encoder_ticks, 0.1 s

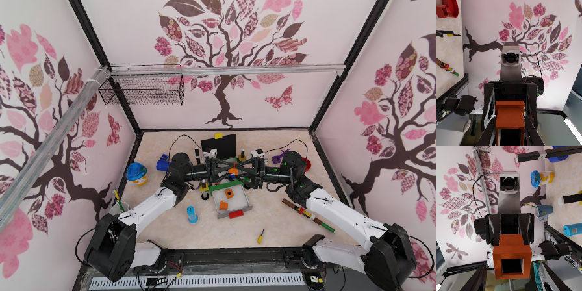R joints 30 67 44 16 -50 92, 236 -22 304, 18 98 -8, -13 -5 -99, 61. L joints -29 76 44 34 56 -100, 254 11 300, 11 -99 2, 14 3 99, 26. Camera -125 60 888, 64 -1 -77, -3 -100 -1
2394,2816,2553,2231,1479,3091,61,1722,2910,2546,2438,2683,913,26

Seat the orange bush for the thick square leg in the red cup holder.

2395,2824,2554,2255,1482,3101,62,1722,2910,2546,2438,2683,913,0
